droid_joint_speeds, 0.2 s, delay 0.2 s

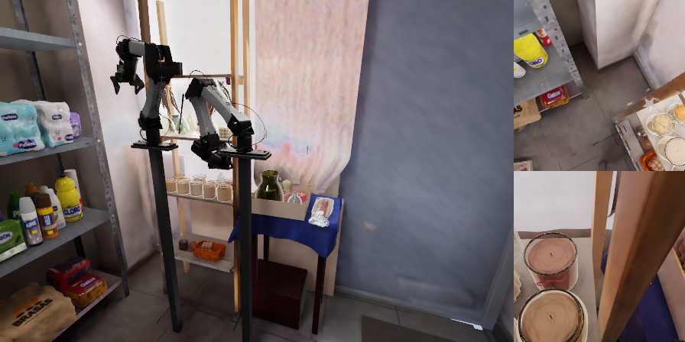R joints 71 144 35 40 56 62, 221 -26 -131, 85 -10 -52, -8 -100 6, 75. L joints 67 53 65 -64 1 1, 95 448 248, 25 55 -80, 91 -41 0, 92. Camera -947 -620 260, 90 32 -31, 33 -94 0

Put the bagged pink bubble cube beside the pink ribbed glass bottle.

[-0.87, -0.87, -0.56, -0.23, -0.51, -0.36, 0.18, 0.00, 0.00, 0.00, 0.00, 0.00, 0.00, 0.00]
